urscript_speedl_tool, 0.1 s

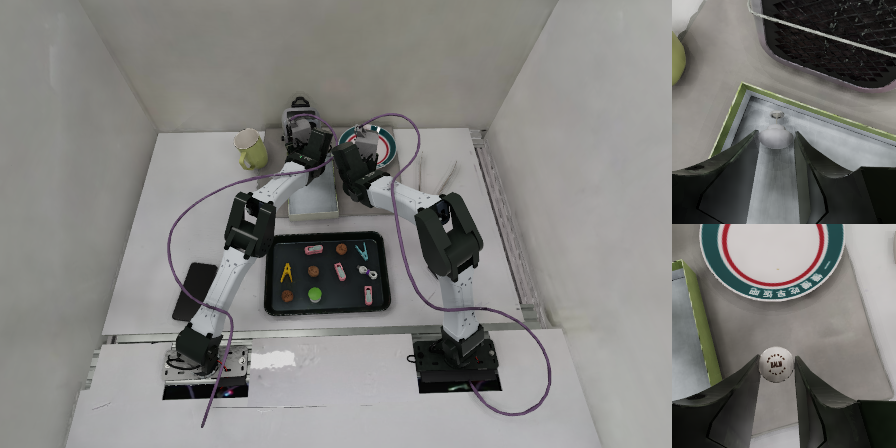R 84 850 664, 19 51 84, 98 -1 -22, 27. L -112 927 778, -36 50 79, 91 2 41, 26. Camera 969, 1 87 50, 100 -1 0

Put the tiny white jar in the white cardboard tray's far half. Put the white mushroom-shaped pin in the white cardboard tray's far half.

speedl(in_tool([0.000, 0.000, 0.000, 0.00, 0.00, 0.00]), a=5) # right
rq_move(224) # right
speedl(in_tool([-0.011, 0.001, 0.004, 0.00, 0.00, 0.00]), a=5) # left
rq_move(225) # left
